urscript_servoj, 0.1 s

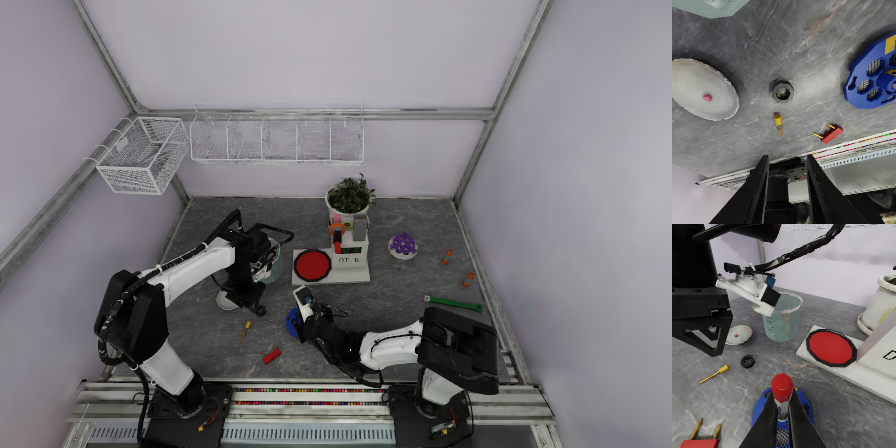R joints 71 89 29 35 33 15, 214 33 127, 77 55 -31, 58 -82 -2, 11. L joints -26 97 72 -76 4 -2, 221 184 104, -20 3 -98, -41 -91 6, 36. Camera -132 -64 886, 64 0 -77, 0 -100 0
servoj([1.2473, 1.5462, 0.5149, 0.6067, 0.5810, 0.2652]) # right
rq_move(223) # right
servoj([-0.4590, 1.6846, 1.2480, -1.3237, 0.0614, -0.0336]) # left
rq_move(154) # left

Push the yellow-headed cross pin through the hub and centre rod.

rq_move(255) # right
servoj([-0.4563, 1.6920, 1.2472, -1.3821, 0.0111, -0.0702]) # left
rq_move(156) # left
